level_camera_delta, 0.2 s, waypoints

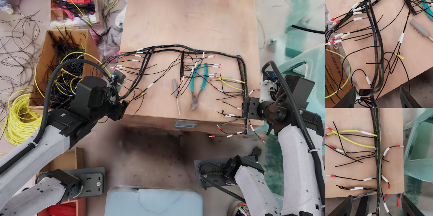R 337 628 192, 11 90 42, 99 -8 -10, 70. L -126 635 220, 34 77 55, 85 0 -53, 62. Camera 731, 3 96 28, 100 -3 0

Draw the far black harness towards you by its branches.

R503468509507502497501 L497472501505501497499
